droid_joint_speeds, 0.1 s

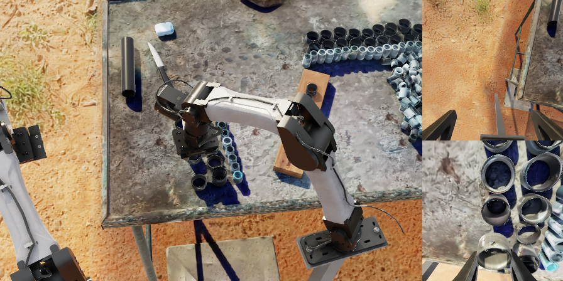R joints 44 118 97 -64 1 46, 296 -20 72, 6 7 -100, -3 -100 -7, 37. L joints 13 78 98 -83 6 10, 281 362 295, 46 1 -89, 3 -100 0, 92. Camera -361 130 1255, 50 -15 -86, -28 -96 0

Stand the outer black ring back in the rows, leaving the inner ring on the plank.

[0.00, 0.01, 0.02, -0.02, 0.00, 0.00, 0.68, 0.00, 0.00, 0.00, 0.00, 0.00, 0.00, 0.00]
